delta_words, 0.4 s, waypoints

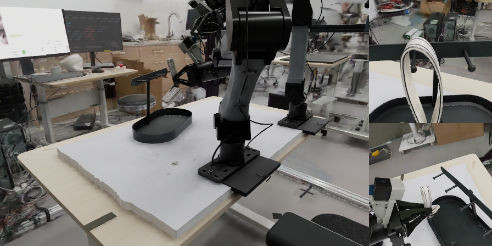R 42 -1 952, -64 36 -68, -63 28 73, 33. L -26 143 821, -87 26 41, 42 -1 91, 11. Camera 327, 0 34 94, 100 0 0

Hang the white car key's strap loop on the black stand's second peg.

R right 2 up 7 away 3 tipaway 1 cw 1 open 1 L left 16 down 27 near 4 tipnear 1 ccw 3 tipleft 1 close 11
